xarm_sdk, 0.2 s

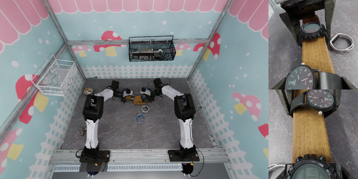R 436 -54 66, 3 74 -67, 100 -6 -2, 70. L 437 52 84, 3 -91 -42, -97 7 -22, 74. Camera -112 34 888, 62 0 -78, -1 -100 0
right.set_servo_cartesian([436.1, -53.5, 65.6, -178.4, -47.7, 85.6])
right.set_gripper_position(638)
left.set_servo_cartesian([437.5, 52.4, 83.6, -152.1, -61.4, -119.0])
left.set_gripper_position(672)

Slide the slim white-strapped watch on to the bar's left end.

right.set_servo_cartesian([435.8, -53.7, 66.7, -178.3, -47.8, 85.7])
right.set_gripper_position(545)
left.set_servo_cartesian([434.1, 51.7, 78.3, -153.6, -63.2, -118.6])
left.set_gripper_position(571)
